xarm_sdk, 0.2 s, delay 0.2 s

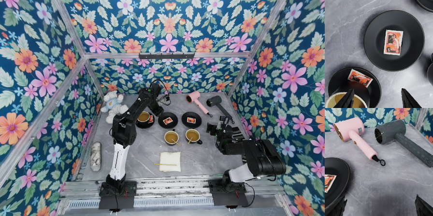R 369 -323 80, 91 -10 -41, -12 -99 -3, 96. L 444 83 138, 19 -23 -95, -81 -58 -2, 62. Camera -126 67 876, 64 -2 -77, -2 -100 0
right.set_servo_cartesian([368.7, -322.8, 80.2, -175.1, -65.7, -11.5])
right.set_gripper_position(850)
left.set_servo_cartesian([443.8, 83.5, 138.4, -178.8, -17.4, -54.6])
left.set_gripper_position(551)

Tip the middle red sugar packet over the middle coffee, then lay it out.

right.set_servo_cartesian([368.8, -322.8, 80.3, -175.1, -65.7, -11.6])
left.set_servo_cartesian([445.9, 37.4, 92.3, -180.8, -12.5, -57.0])
left.set_gripper_position(561)
